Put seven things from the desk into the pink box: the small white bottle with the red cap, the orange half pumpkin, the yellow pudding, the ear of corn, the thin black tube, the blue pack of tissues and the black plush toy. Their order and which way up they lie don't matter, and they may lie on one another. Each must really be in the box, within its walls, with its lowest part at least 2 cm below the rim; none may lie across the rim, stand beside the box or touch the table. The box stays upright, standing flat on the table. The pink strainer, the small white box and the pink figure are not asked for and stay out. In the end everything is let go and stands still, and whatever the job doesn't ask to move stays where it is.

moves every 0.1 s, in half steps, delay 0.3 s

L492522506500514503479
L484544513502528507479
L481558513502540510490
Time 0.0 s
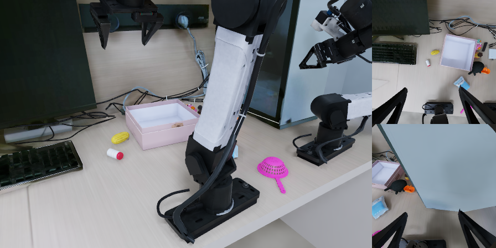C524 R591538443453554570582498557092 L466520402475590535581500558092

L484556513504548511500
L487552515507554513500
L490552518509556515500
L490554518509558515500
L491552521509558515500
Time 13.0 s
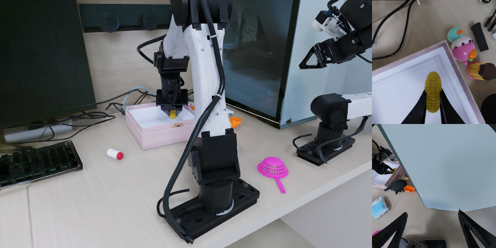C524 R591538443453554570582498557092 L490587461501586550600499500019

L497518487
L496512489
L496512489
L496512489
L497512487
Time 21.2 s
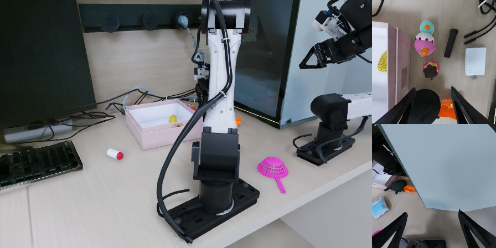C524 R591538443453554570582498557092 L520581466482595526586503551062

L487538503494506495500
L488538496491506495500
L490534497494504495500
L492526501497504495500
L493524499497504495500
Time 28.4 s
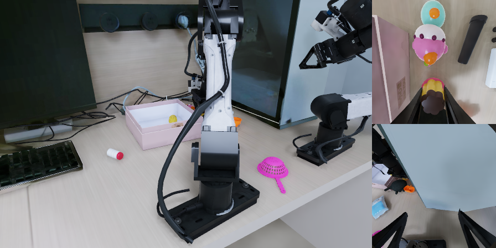C524 R591538443453554570582498557092 L515588465484598514586506551036

L468398505523440506490
L451428481519440505490
L438436475521438506490
L449446484521454506490
L446462474515454507490
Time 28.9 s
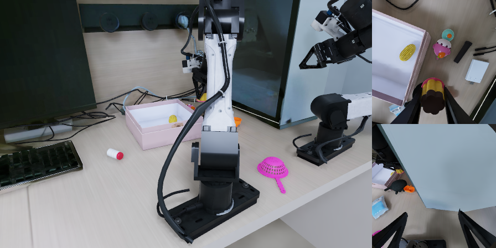C524 R591538443453554570582498557092 L513571463480597510568507573036

L446476461511452506490
L454476471511462506490
L448472468512458507490
L446472461512454507490
L456472475512462507490
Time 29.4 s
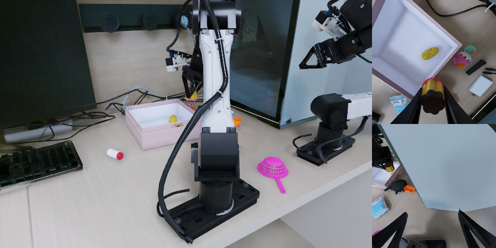C524 R591538443453554570582498557092 L503568456476597506543505590036

L450474470512460507490
L446476461511456509490
L456476472511464509490
L450474472511460509490
L444478464511456509490
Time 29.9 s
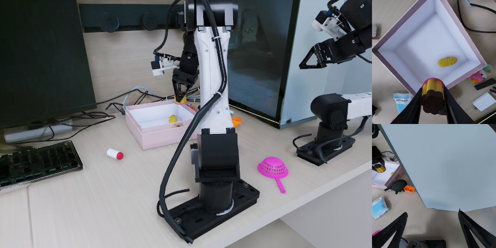C524 R591538443453554570582498557092 L494568447475597500521506598036

L452478474511464509490
L449482471510460510490
L447490467508456509490
L456490475508464509490
L456506477510460510490
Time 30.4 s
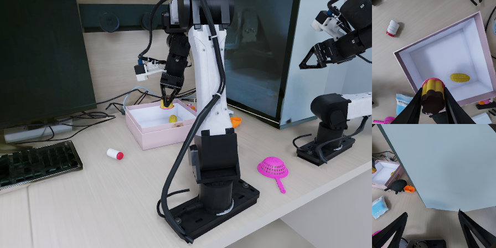C524 R591538443453554570582498557092 L484569438475597494496506600036

L458522481510456510490
L463544485507448511490
L472550493507448511490
L486546501504460508490
L491548505499472507490
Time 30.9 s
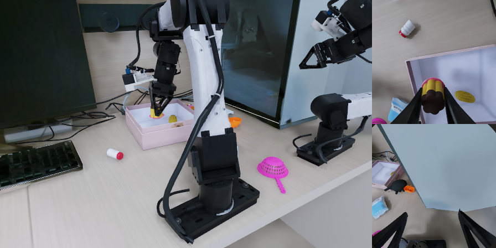C524 R591538443453554570582498557092 L476574430476596488471505596036

L488544511502480507490
L489542514502486507490
L490536510501490506490
L491528508499492504490
L491524508498492506490
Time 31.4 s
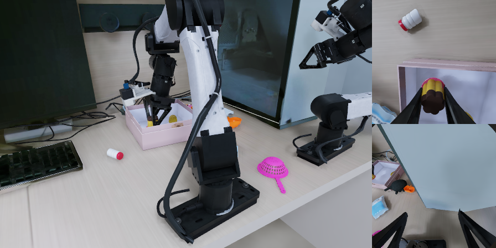C524 R591538443453554570582498557092 L474583430477596485454503589036

L491524511499492504490
L491524511501494506490
L491522511501494506490
L491520508499494504490
L491514508499494504490
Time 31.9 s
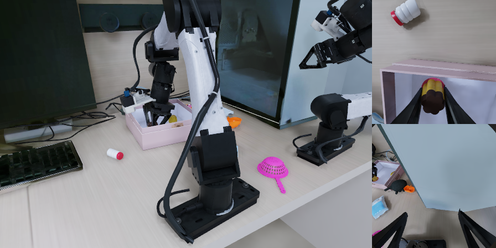C524 R591538443453554570582498557092 L474588430477596484451503587036

L491510508501496506490
L492506509501496506490
L494506508501496506490
L492504509501496506490
L492504509501496506490
